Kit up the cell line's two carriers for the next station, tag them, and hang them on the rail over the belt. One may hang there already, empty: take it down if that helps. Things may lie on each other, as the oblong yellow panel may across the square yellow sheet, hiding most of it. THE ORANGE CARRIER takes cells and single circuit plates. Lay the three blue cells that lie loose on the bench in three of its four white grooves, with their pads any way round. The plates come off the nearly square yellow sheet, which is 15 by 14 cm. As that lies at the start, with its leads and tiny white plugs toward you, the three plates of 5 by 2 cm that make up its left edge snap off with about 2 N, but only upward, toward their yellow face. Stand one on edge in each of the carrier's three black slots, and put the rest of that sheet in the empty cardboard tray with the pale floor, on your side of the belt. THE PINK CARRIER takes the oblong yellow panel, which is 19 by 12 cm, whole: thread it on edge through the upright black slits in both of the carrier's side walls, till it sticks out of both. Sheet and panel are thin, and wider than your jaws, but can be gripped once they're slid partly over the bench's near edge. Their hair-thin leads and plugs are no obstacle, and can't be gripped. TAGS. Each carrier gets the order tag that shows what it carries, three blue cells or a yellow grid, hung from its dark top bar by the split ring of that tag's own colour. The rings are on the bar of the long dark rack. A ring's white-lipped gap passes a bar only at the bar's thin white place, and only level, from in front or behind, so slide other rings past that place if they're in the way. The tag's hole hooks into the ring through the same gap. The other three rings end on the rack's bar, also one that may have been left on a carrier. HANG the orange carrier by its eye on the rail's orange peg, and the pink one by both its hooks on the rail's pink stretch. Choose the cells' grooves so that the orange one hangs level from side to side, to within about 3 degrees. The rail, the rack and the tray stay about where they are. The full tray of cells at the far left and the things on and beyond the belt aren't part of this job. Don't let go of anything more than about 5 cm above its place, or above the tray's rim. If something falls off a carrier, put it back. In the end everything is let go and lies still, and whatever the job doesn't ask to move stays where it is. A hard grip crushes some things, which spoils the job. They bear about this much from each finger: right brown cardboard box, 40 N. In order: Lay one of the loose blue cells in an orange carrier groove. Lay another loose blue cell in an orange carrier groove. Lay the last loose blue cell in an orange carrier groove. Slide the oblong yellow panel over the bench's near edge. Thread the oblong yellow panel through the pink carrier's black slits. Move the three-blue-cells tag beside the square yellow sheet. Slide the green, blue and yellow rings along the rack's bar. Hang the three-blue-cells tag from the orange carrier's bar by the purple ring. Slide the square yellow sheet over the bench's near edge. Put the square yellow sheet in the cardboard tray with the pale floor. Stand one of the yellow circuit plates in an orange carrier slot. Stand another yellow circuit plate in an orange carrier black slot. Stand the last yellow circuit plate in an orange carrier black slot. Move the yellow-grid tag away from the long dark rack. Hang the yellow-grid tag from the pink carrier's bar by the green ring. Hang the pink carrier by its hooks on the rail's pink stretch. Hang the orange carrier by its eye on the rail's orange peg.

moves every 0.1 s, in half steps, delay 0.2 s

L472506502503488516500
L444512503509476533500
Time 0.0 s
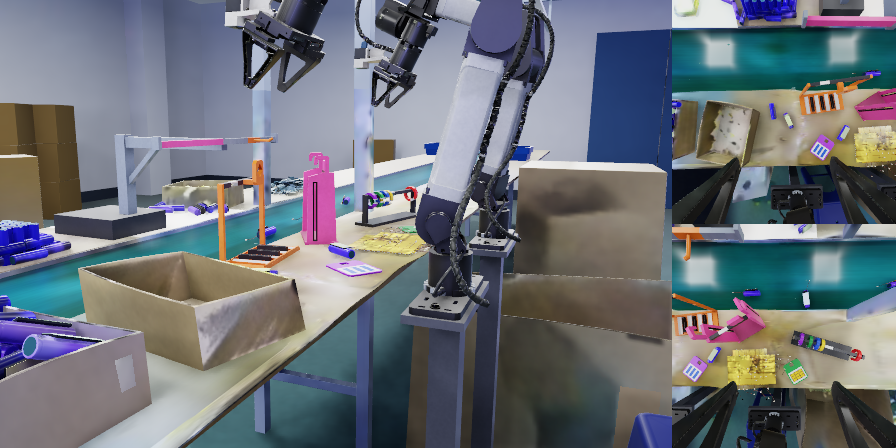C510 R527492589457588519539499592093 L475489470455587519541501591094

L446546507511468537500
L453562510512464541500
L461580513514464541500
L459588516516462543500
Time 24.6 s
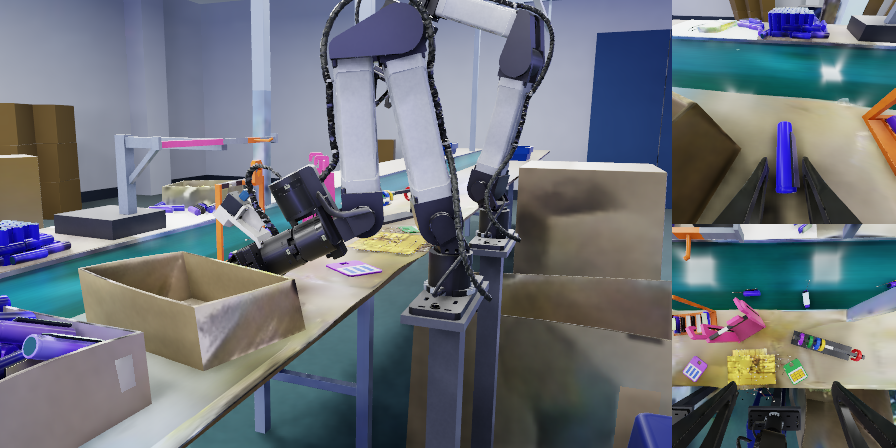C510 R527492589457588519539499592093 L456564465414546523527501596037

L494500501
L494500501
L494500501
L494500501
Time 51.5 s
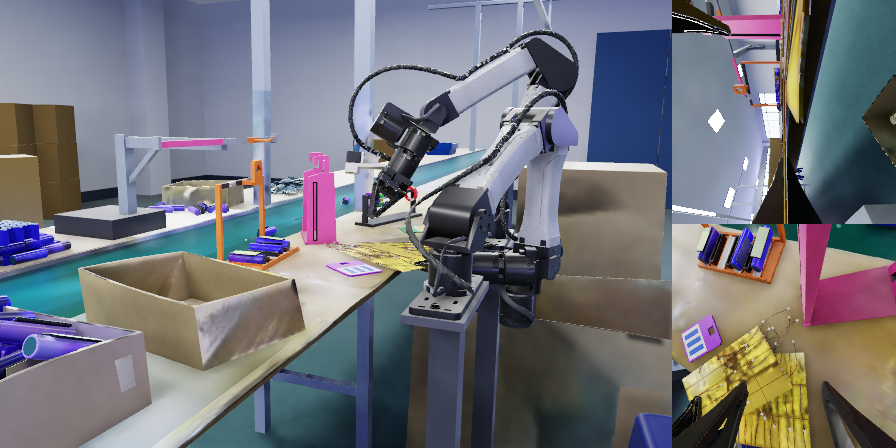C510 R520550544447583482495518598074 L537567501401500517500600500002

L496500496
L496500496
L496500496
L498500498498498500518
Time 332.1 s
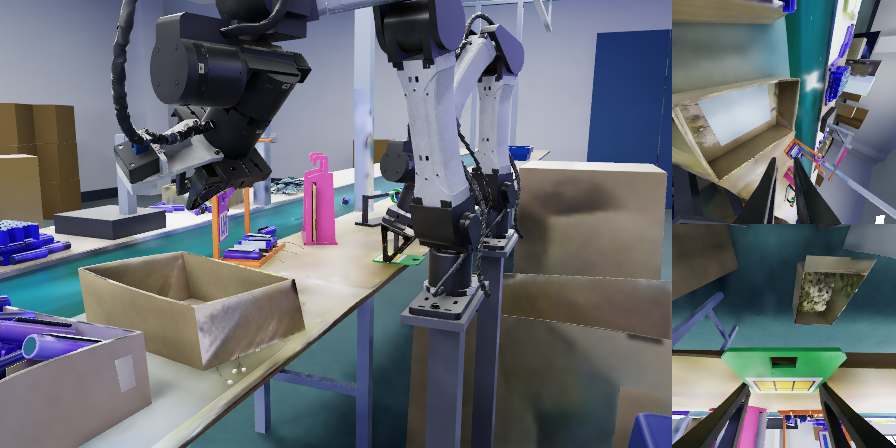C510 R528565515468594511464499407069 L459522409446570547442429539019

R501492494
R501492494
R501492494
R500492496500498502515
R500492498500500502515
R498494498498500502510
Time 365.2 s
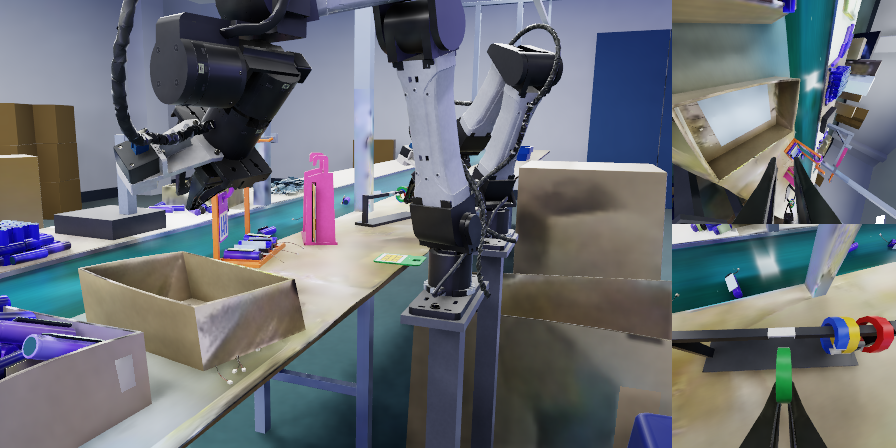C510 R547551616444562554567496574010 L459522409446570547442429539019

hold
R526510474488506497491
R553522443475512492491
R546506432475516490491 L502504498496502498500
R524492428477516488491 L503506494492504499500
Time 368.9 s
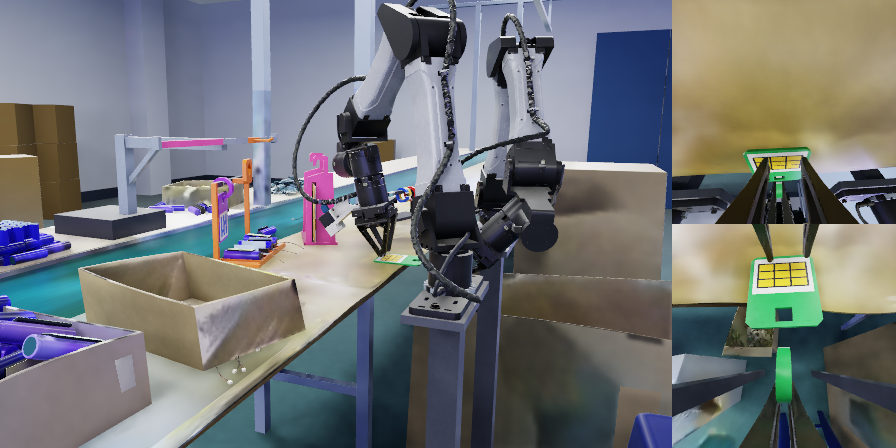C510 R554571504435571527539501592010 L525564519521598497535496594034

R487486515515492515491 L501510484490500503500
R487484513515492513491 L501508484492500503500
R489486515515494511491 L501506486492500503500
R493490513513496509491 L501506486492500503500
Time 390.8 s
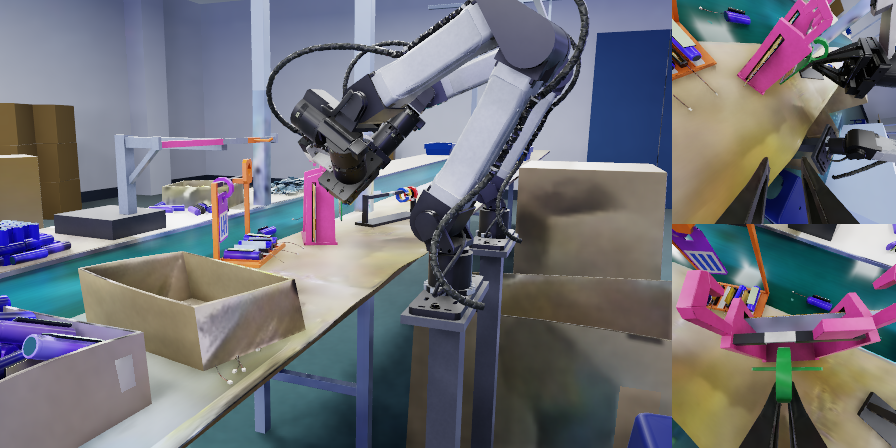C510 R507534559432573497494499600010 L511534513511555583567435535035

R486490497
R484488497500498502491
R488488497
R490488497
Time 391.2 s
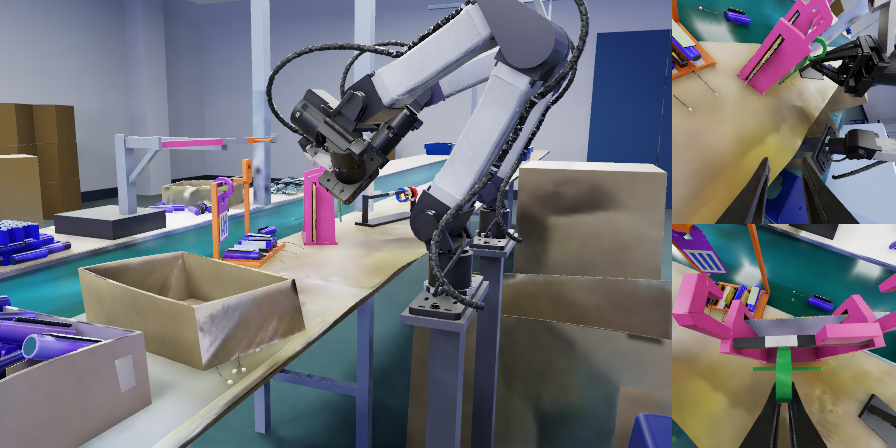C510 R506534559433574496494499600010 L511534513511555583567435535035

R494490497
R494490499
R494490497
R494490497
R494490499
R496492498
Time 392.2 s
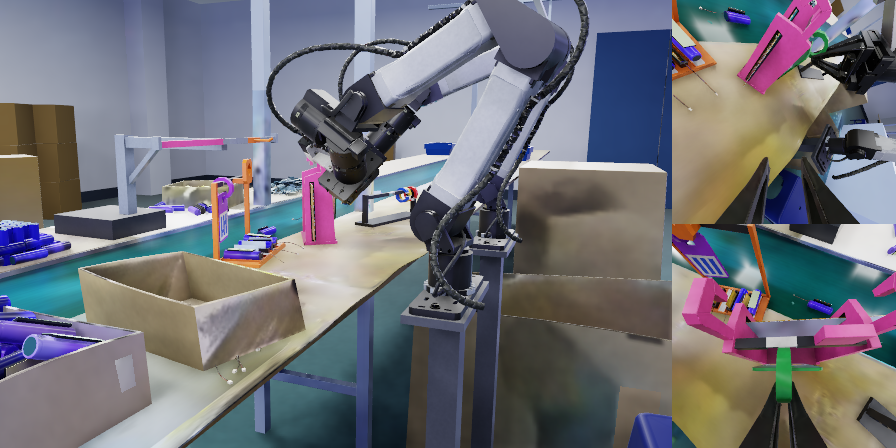C510 R505533559432573496493499600010 L511534513511555583567435535035

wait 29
R500498498
R500496498
R500496500500500502491
R500494500
R500494500
R500494498
R500494500
R502494500
R500494500
R500494500
R502494500
R500494500
R500494500
R500496500
hold
hold
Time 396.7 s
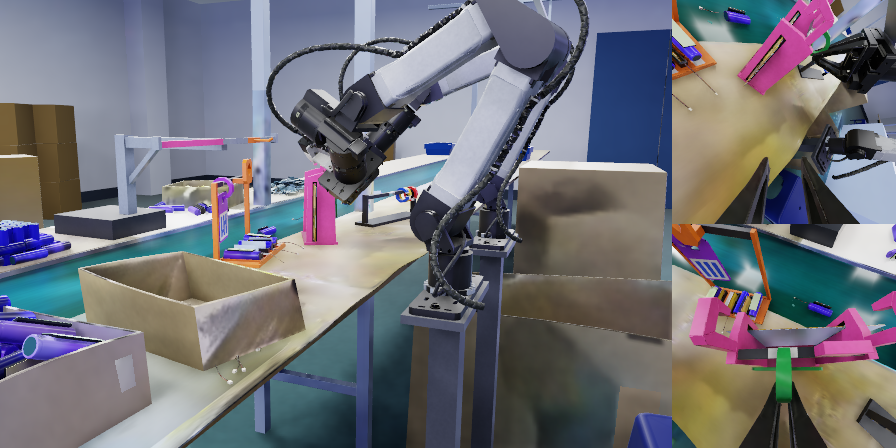C510 R505532559431572496493499600010 L511534513511555583567435535035

hold
R498500498
R494500499
R490500497500498498491
R486500497
R482500496
R482504496
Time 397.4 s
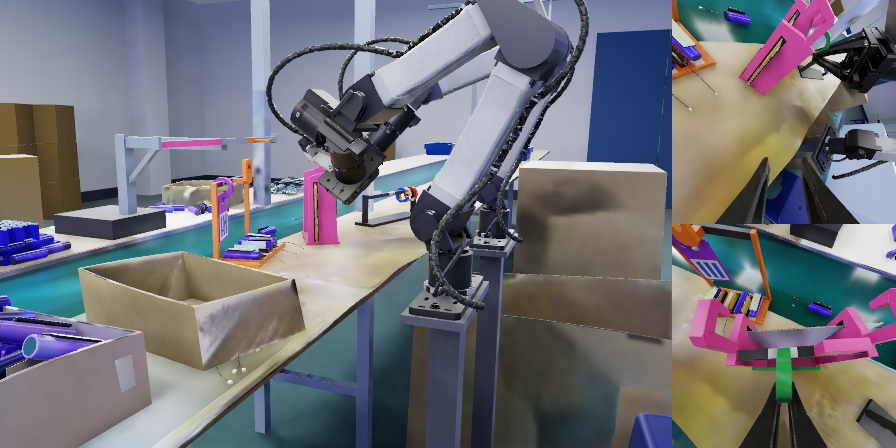C510 R504531559431573496493499600010 L511534513511555583567435535035

R486506495
R490506497
R494506497
R494506497
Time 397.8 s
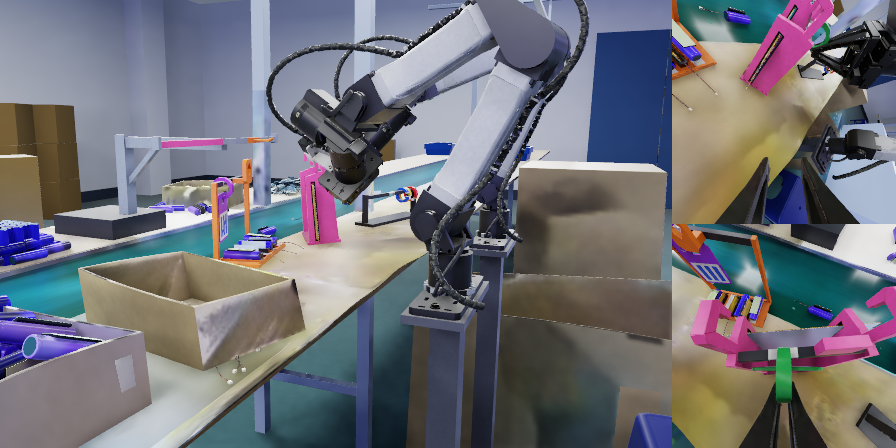C510 R502531558432573496492499600010 L511534513511555583567435535035

R494506497
R494506497
R494506499
R496504500
hold
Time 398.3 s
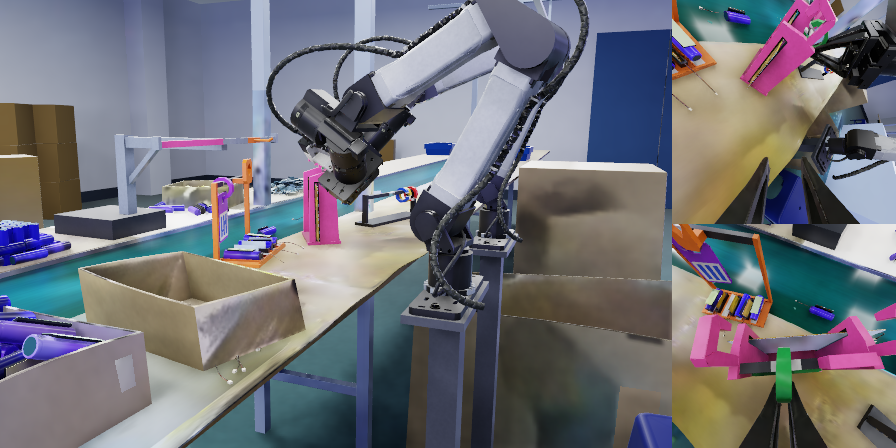C510 R502531558432573495491499600010 L511534513511555583567435535035

hold
hold
hold
hold
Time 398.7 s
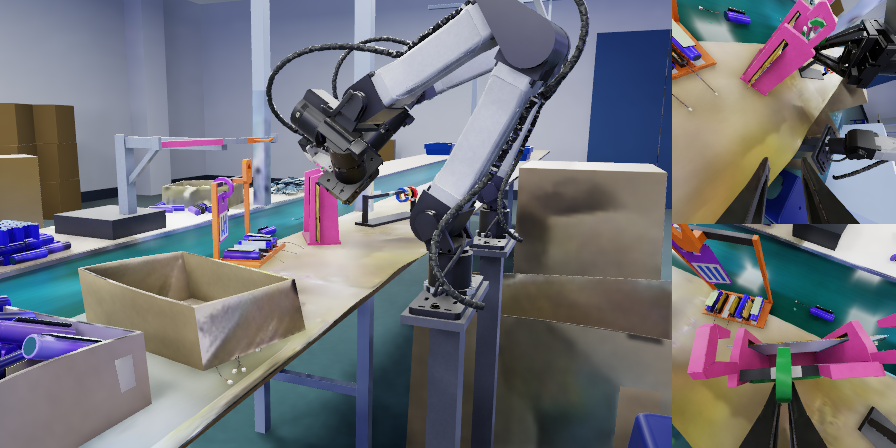C510 R501531558432573495492499600010 L511534513511555583567435535035

hold
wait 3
R502508502500498496491 L451502490483468512500
R502514500499498494491 L400502481464434525500
R502518500499498492491 L372476483459416542500
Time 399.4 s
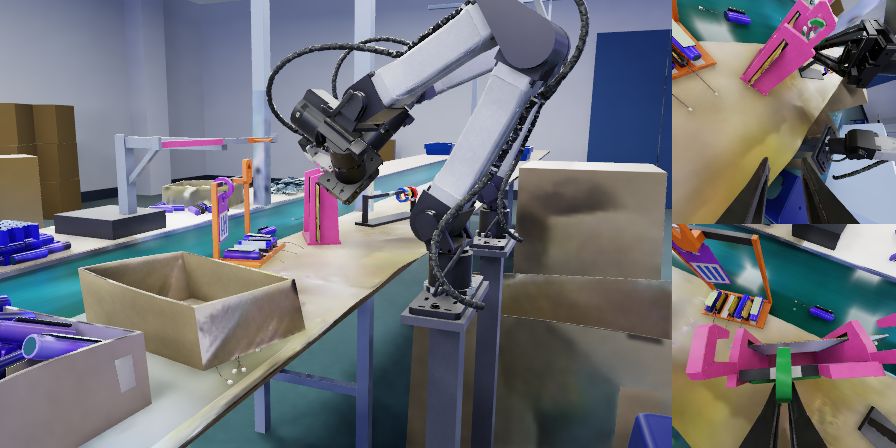C510 R501532558432573495492499600010 L510535513509557582566435537035

R504518500499500492491 L359442490465410555500
R504512500 L355416495469410563500
R504506500 L357410490472408565500
R504502500 L363412492471410561500
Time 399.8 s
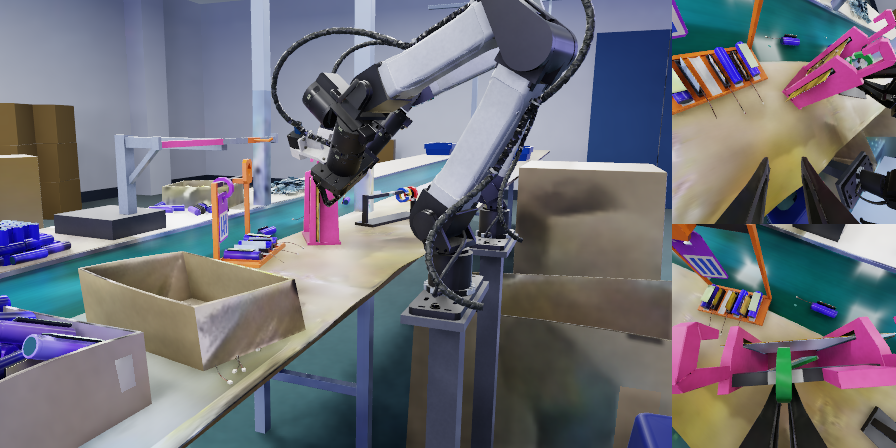C510 R501534558434575495492499600010 L497534513472572564559460570035

R504502500 L371416491473412559500
R504502500 L384420500477422554510
R506504499 L396422507480430550510
R506504499 L416434509487446539515
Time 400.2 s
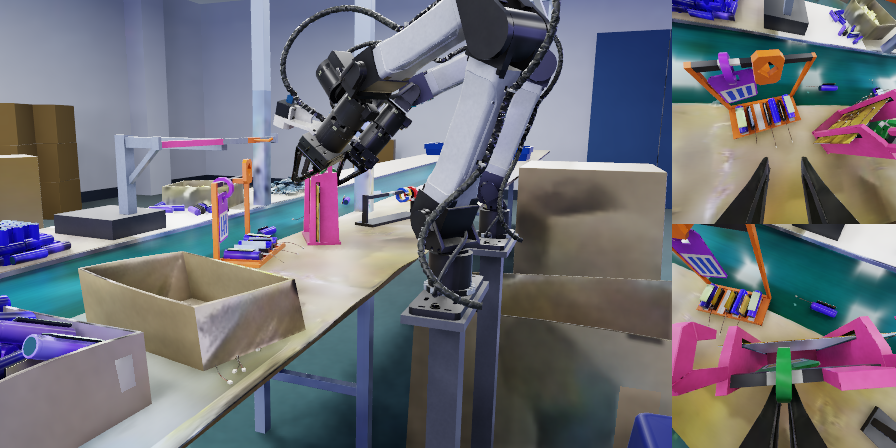C510 R501534558434575495492499600010 L481526517437569536539488591039

R506504499 L435444510491460531511
R506504499500498498514 L459458496496472522506
R504504500500498498514 L475466492499480516500
R502502500500498498512 L485472489501486512500
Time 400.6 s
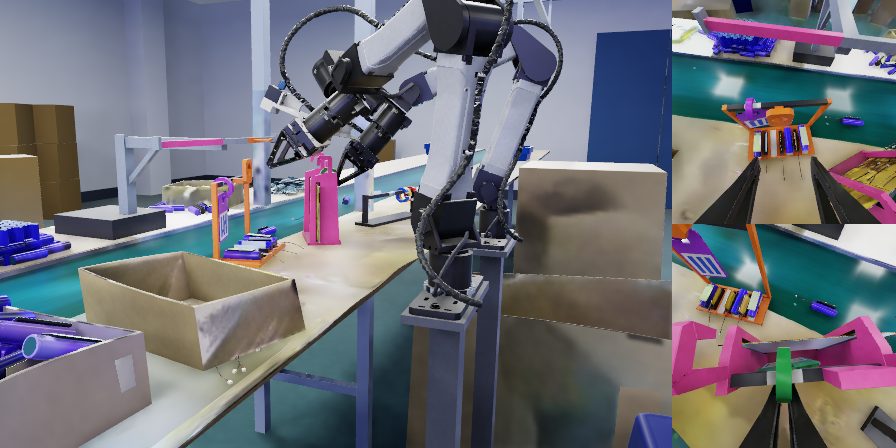C510 R501534558434575495492500600011 L471521521423561518523500597054

L487474491503488510500
L487476493503490508500
L490476495503492508500
R508506497498498496500 L490480497503494506500
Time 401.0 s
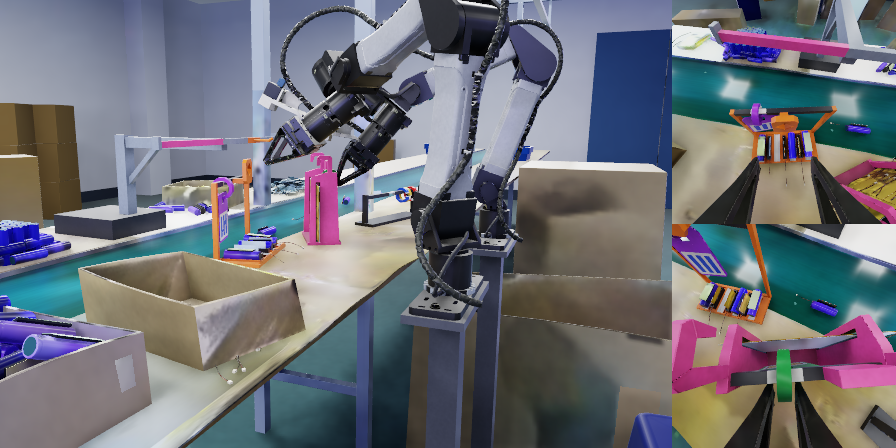C510 R501534558435576495492499600022 L470520520421559515520501598054

R512510495497498494500 L494488499
R520502496497498494500 L496494498
R524490500
R530478499
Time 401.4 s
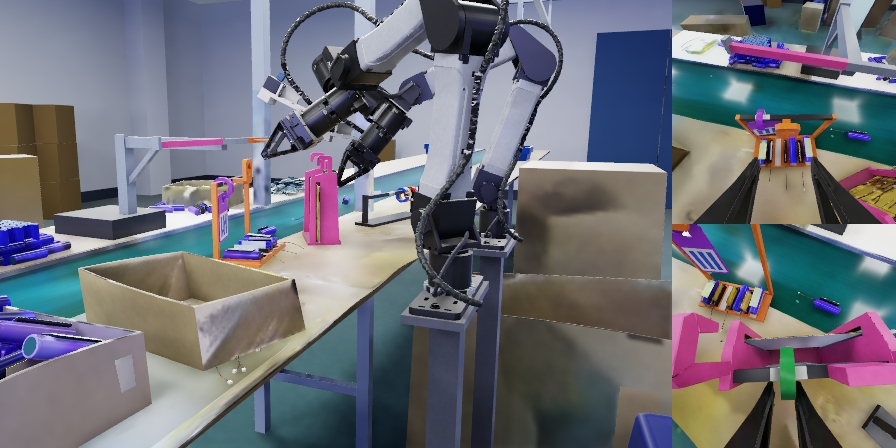C510 R503535557437577493490501600022 L469517520419557514517500599054

R534468499500498498500
R509428493500486522500
R485396489500476542500
R476410522501476560500
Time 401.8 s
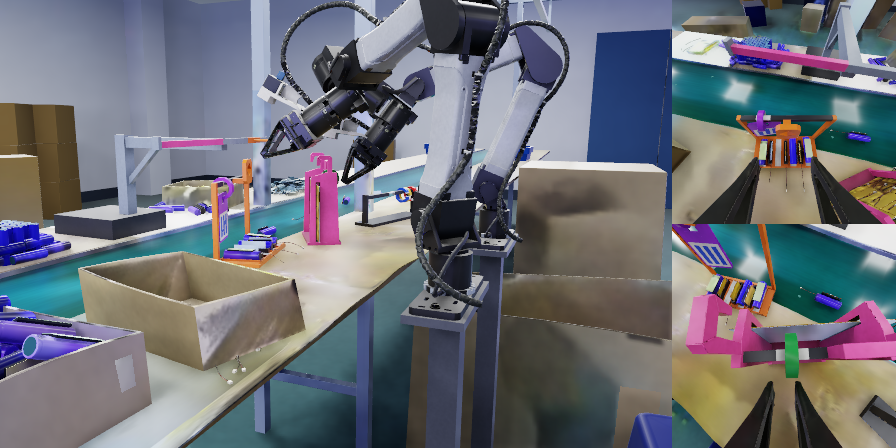C510 R506531557436577492488501599022 L469517520419557514517500599054

R471432555504478570500
R484494590501490560500
R497542599500494546500
R500552574497496530505
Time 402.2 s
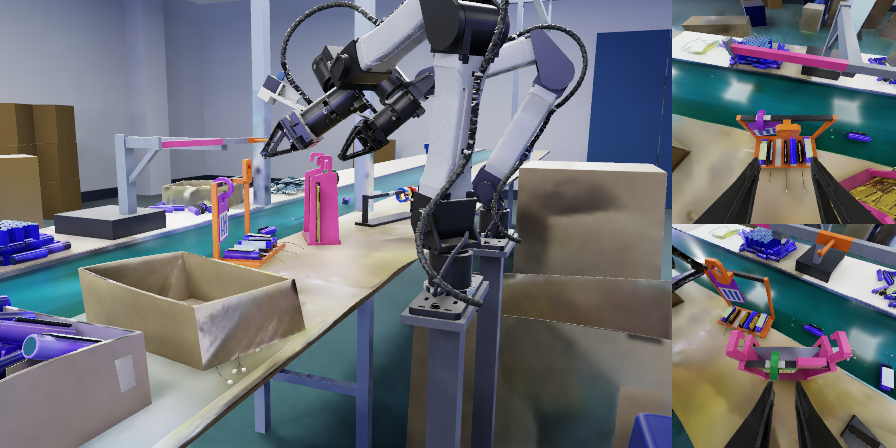C510 R504522567418557489485498599022 L469517520419557514517501599054

R501544552496496520505
R496512518502492518500
R494498503503492516500
R498496496503494510500
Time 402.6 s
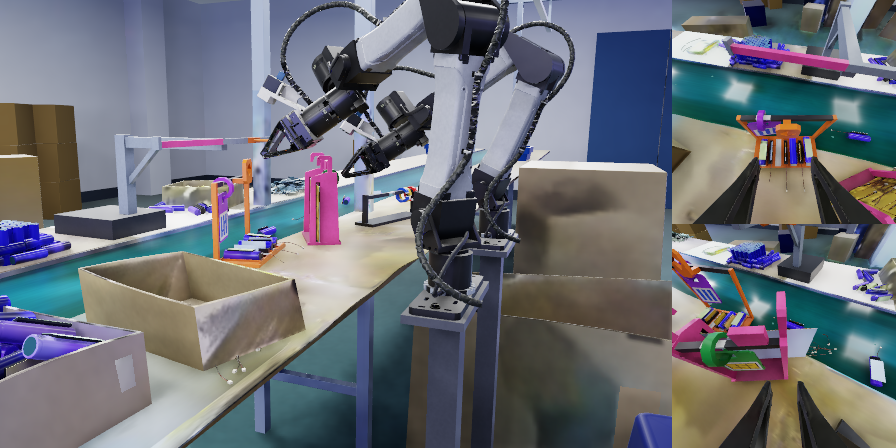C510 R505532579414549489488501599027 L469517520419557514517501599054

R501502494501496506500
R504506496
R504508496
R504508498
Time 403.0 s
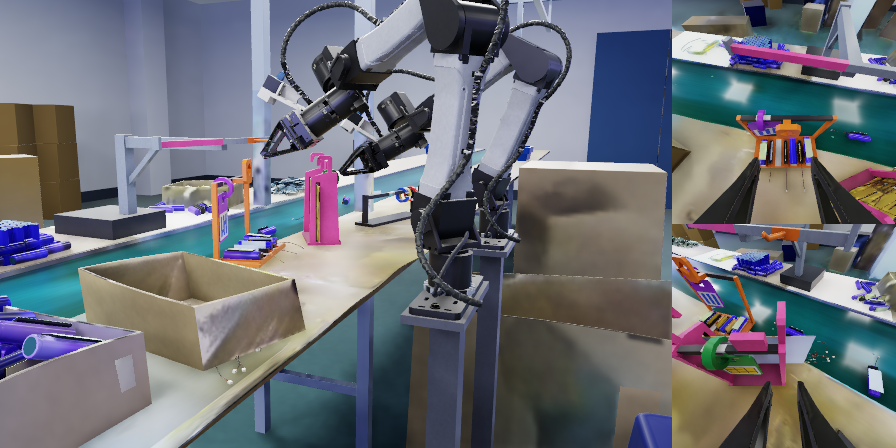C510 R505530579412546488486499599027 L469517520419557514517501599054

R502504498
hold
hold
hold
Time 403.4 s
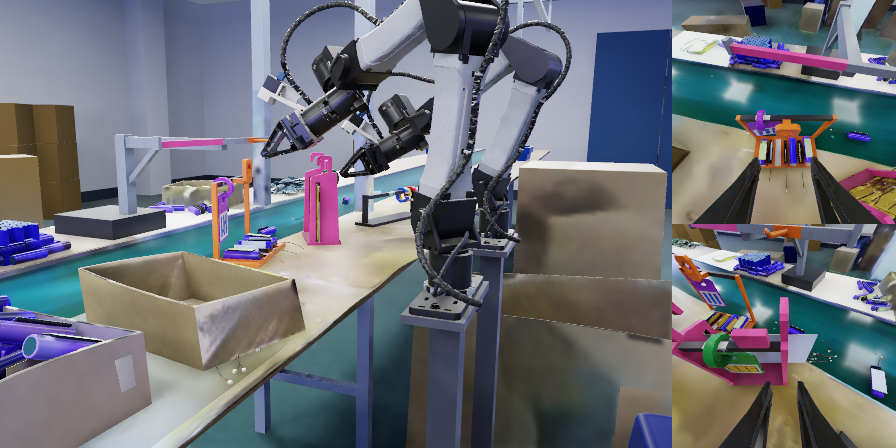C510 R505531578412545487485499599027 L469517520419557514517500598054

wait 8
R482504504502502504500 L481510514502502502500
R464506507505506508500 L460518528506506503500
R455514508503506506500 L444530529504504504500
R452518504502506504500 L438534522504502502500
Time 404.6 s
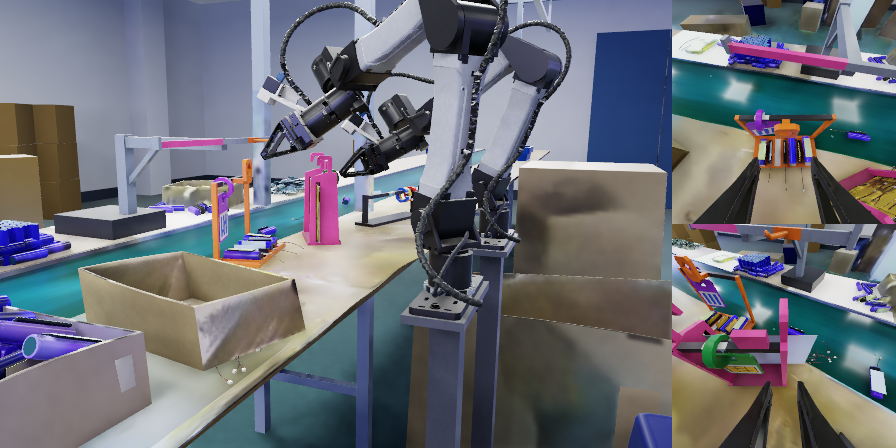C510 R503532578411544488485498599027 L467520522419557515518501598054

R456514504502506504500 L447530513502500502500
R458512502502504504500 L455524508502500502500
R462512499500502502500 L470506507
R466514497500502500500 L481496508505502506500
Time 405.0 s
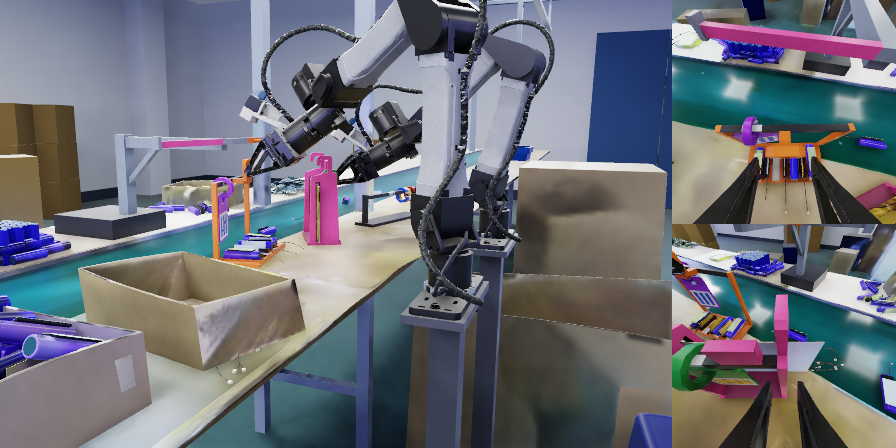C510 R498536577411544487485499599027 L460527523421560513517502598054

R474504500 L489488507505502506500
R478494506 L490490505505500506500
R483486510504504504500 L492492503
R485488509 L492492503
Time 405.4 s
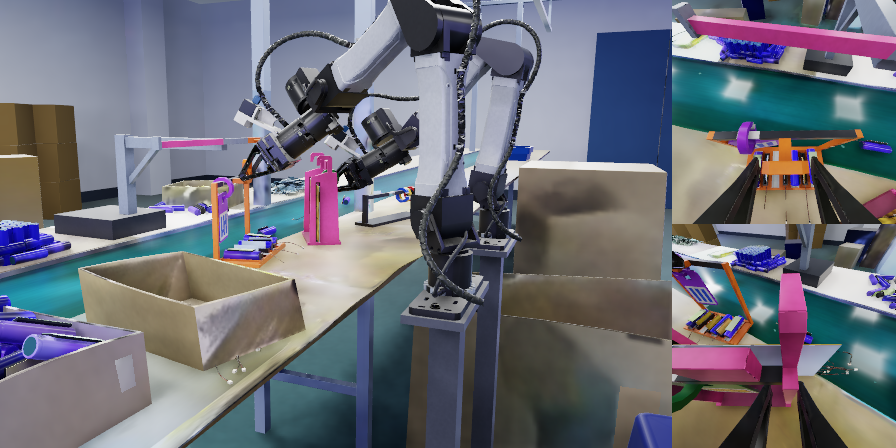C510 R495540576412546486485500599027 L458528523420559513518502598054

R487488507 L494494503
R487488507 L496496500
R486490505 L496498498
R490492505
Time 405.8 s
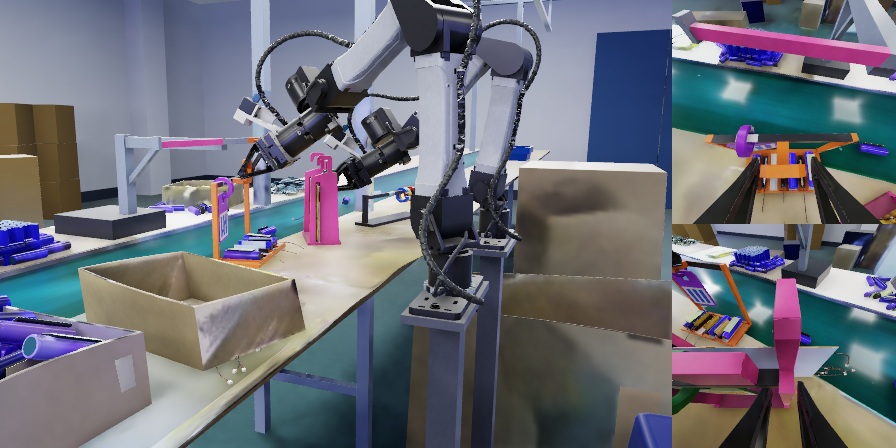C510 R495539576412546487485499599027 L458526524419557514518500598054

R496496502500502500473 L498502498498500500460
R498498502500500500473 L500502498498500500460
R500500500500500500490 L502502500498500498465
R500500500500500500493 L502502500498500498466
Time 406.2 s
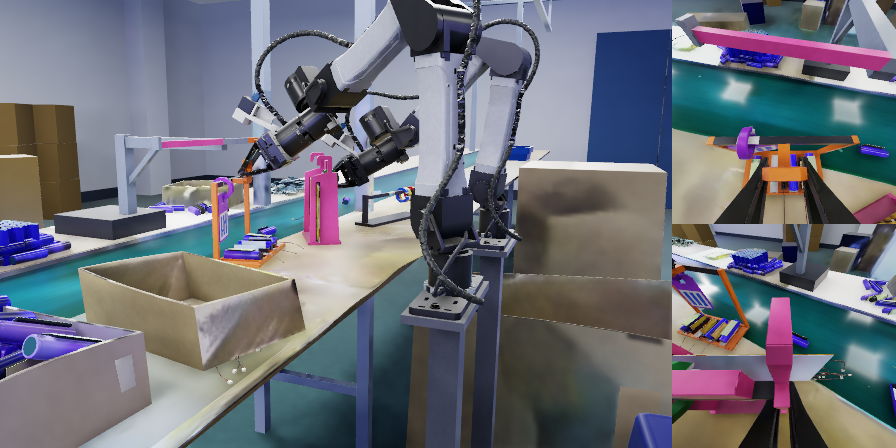C510 R493538577411545488486499599008 L457526524419557514517500598034

R500500500500500500493 L502502500498500498466
R500500500500500500493 L502502500500500500466
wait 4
R506490503498504496493 L506488497498500498490
R514480505495508492493 L510474495496500496490
R538476501493516491493 L518462517496504496490
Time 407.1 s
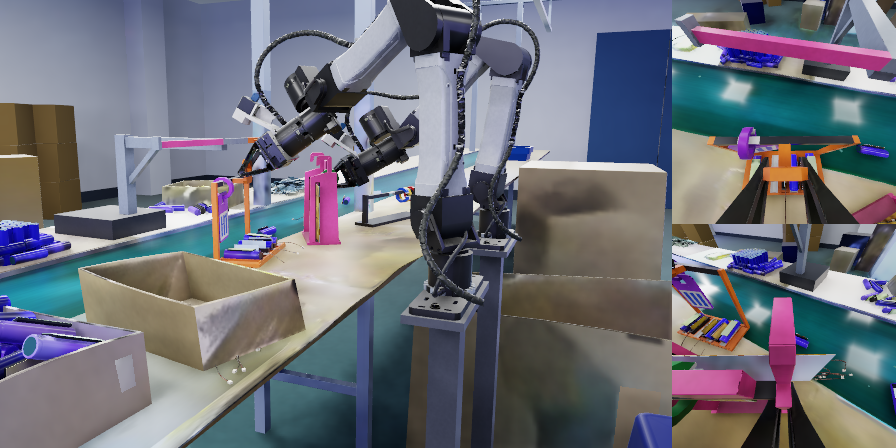C510 R493538577412545488486499599008 L457526524419557514517500598034

R562476497493522493493 L523454538498508498490
R583484489494526495493 L532452563502512502490
R599504483491526493493 L533450577506512505490
R603520481489528489493 L533452579508512505490
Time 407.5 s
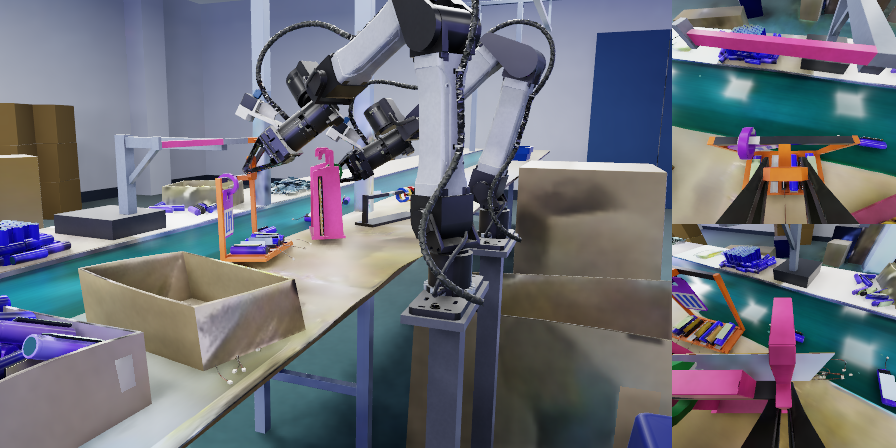C510 R500533577412548496495499600008 L461524528422561515522505597034

R603522483489528489493 L529452576509510507490
R593510488494528495493 L529448574509508507490
R585502491496526500493 L529446574509508507490
R566492492498520504493 L529446574509508507490
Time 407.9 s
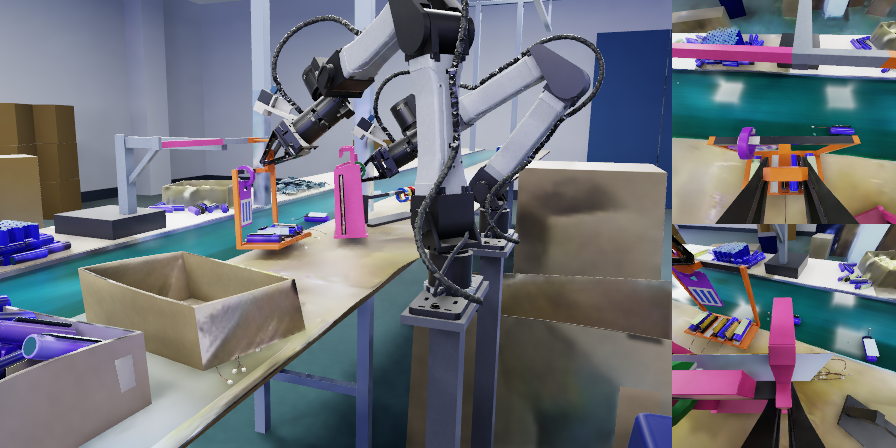C510 R515534573414550507508500600008 L468522541425562523532505595034

R548490496499516508493 L529446574509508507490
R528498498496510504493 L527446574509508507490
R514508501496506500493 L525444576511508509490
R508512501496504498493 L508448566511506509490
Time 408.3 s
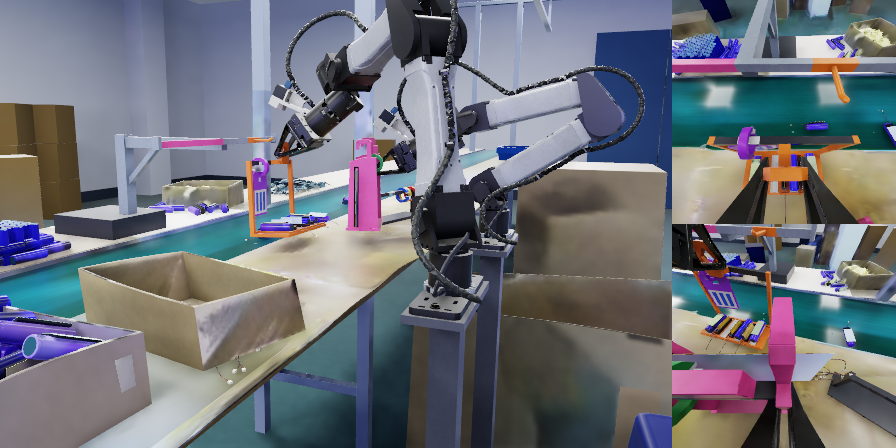C510 R523529572412544515516498599008 L474519554428562529541504591034

R504508502 L493450557511504509490
R502502502 L473456538511498507490
L462460527511496507490
L467464513511496507490
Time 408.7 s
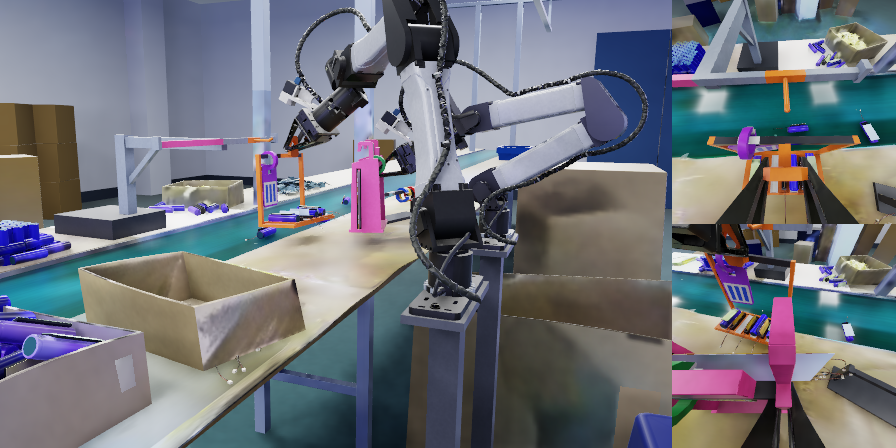C510 R524531572413547515517499599008 L476516565428561534545503589034

R498494502 L476464504509496507490
R496494500 L486462503509498507490
R496494500 L491462507510498505490
R496492498 L491462507510498505490
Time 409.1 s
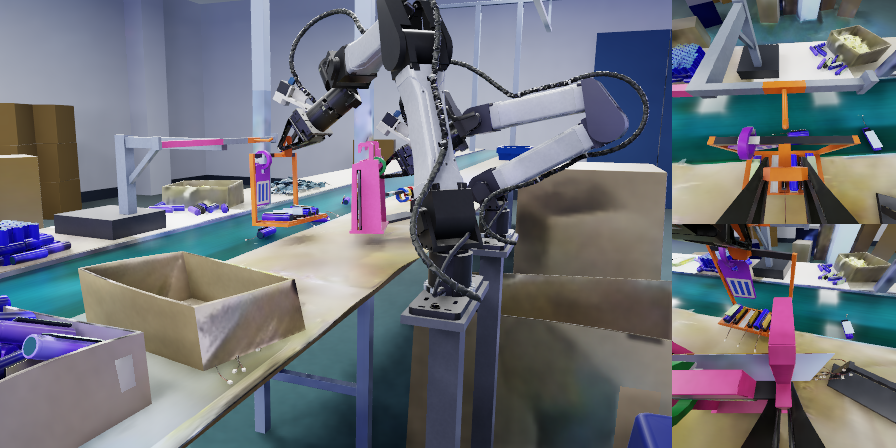C510 R525531572413547516518499598008 L473517565428561532544504590034

R496494498 L491460507511498507490
R498496498 L491464507510498505490
L492474505508498505490
L494478503506498503490
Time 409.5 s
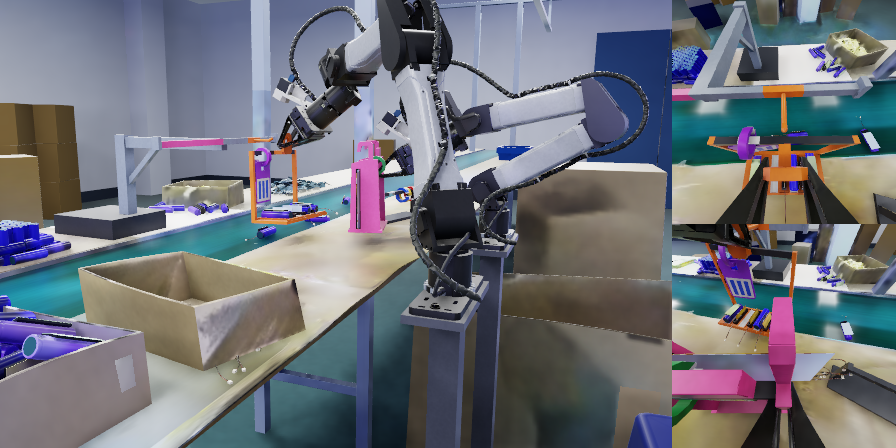C510 R524531573413546516518499598008 L473514566427560533544503590034

L494484501506498503490
L496486500
L496488498
L498490498
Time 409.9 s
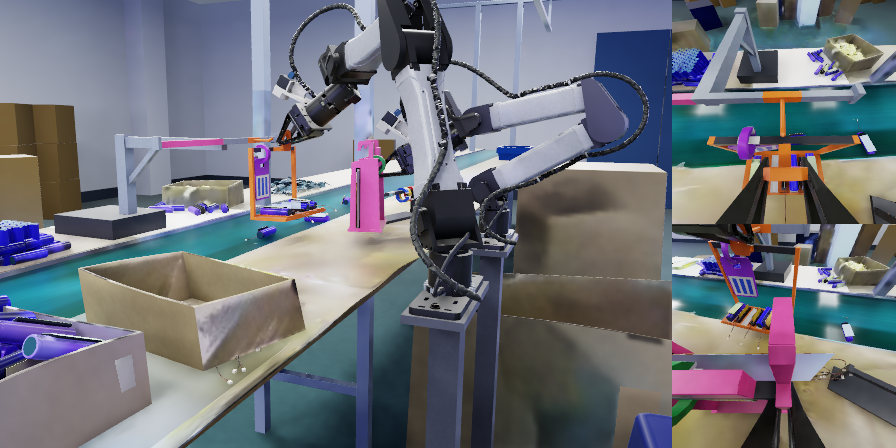C510 R524531572412545516517499598008 L472513567427559534543501590034

L500492498
L500494496
L502494496
L502496498
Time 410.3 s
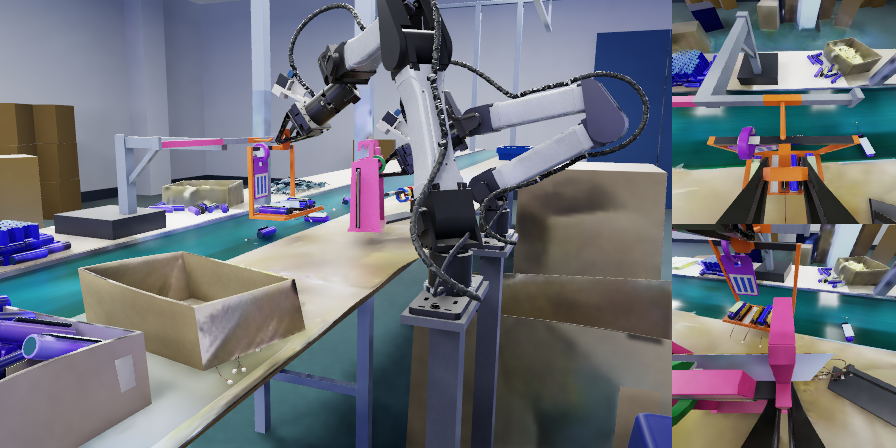C510 R524531572412545516517499598008 L472513567426558535543501590034

L502496498
L502496498
L502496498
L502496498
L502496498
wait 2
L502504500
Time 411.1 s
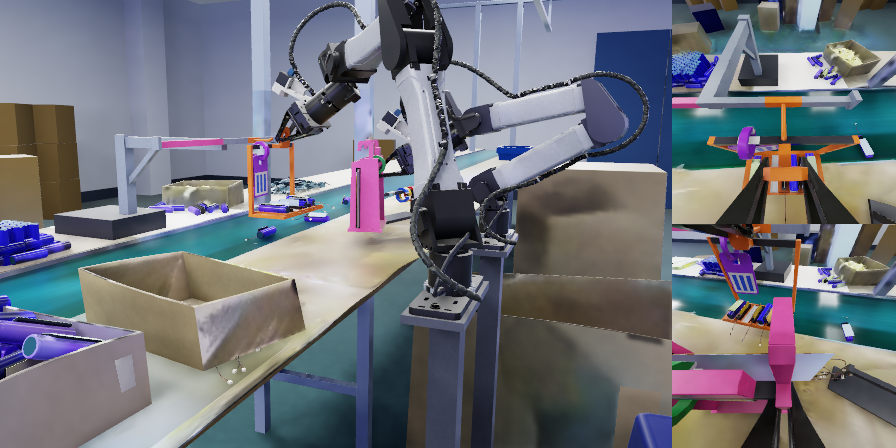C510 R524531572412545516517499598008 L472511566426557535543500590034

L500506500
L500506500
L492506503
L485506507
L477506512
L471504517
L478508520
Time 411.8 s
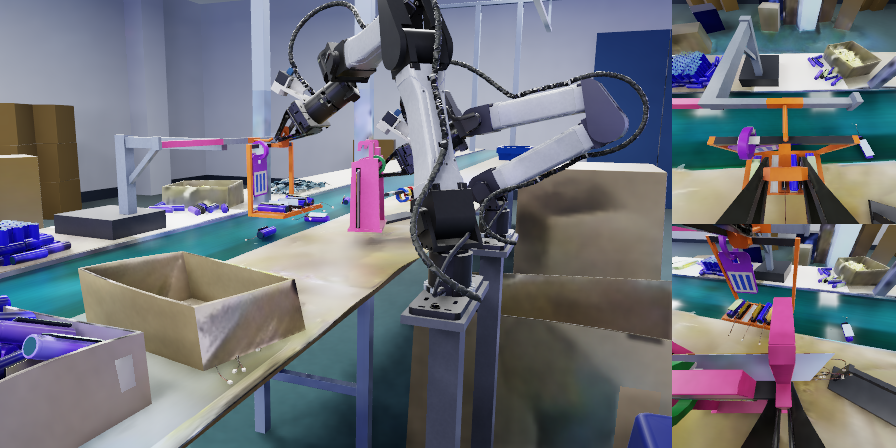C510 R524531572412545516517499598008 L471511566426557534542500591034

L484510521
L490510519
L492510519
L492510519
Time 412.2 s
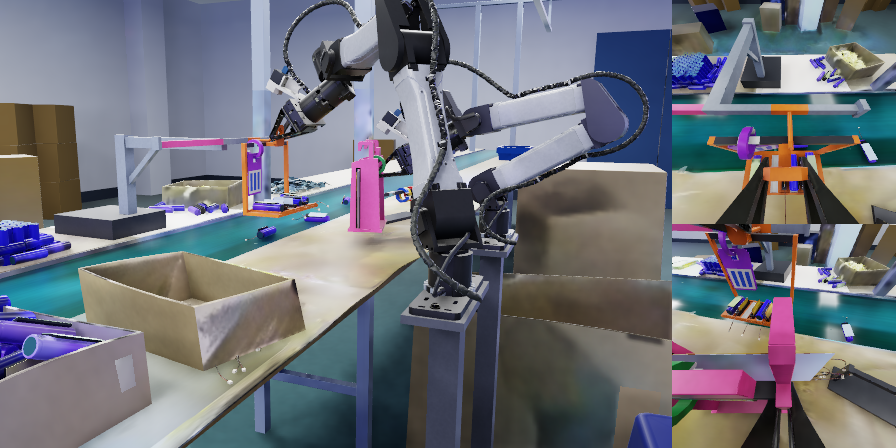C510 R524531572412545516517499598008 L469511566426557534542500591034

L492510519
L493510517
L497510512
L501510508
